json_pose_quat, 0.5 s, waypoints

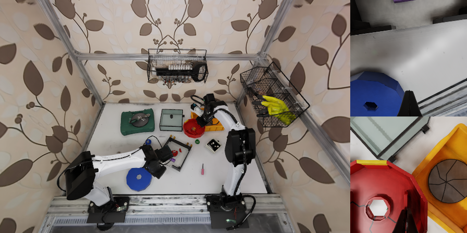R 436 -197 131, 26 28 -92, 68 -73 -3, 4. L 144 59 72, 4 -4 -100, -60 -80 1, 0. Camera -121 -35 885, 63 -1 -78, -1 -100 0
{"right": {"position": [0.436, -0.197, 0.131], "rotation": [0.084, -0.914, -0.356, -0.176], "gripper": 0.004}, "left": {"position": [0.144, 0.059, 0.072], "rotation": [0.013, 0.948, -0.316, 0.027], "gripper": 0.000}}

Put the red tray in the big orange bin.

{"right": {"position": [0.484, -0.257, 0.142], "rotation": [0.048, -0.957, -0.205, -0.201], "gripper": 0.000}, "left": {"position": [0.152, 0.029, 0.046], "rotation": [0.019, 0.967, -0.245, 0.065]}}
